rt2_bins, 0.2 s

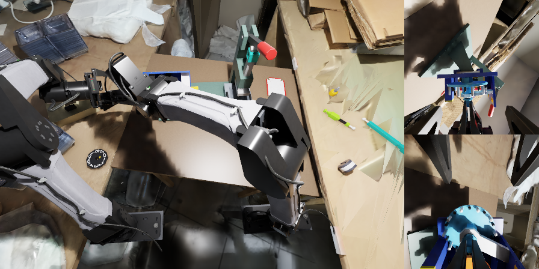R 398 172 140, 68 28 -68, 70 2 71, 8. L 422 259 136, 36 -85 -37, 68 -3 73, 77. Camera 32 10 599, 41 -4 -91, -6 -100 1

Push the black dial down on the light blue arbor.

0 128 128 128 128 128 128 255 128 128 128 128 127 128 43
